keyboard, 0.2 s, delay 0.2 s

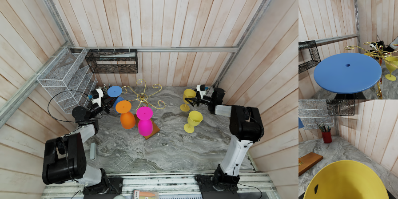R 278 634 560, -88 9 47, 47 2 88, 81. L -181 485 424, 80 -20 56, 59 12 -80, 11. Camera 801, 0 77 63, 100 0 0

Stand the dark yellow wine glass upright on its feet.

R> s1 x5 L> x5
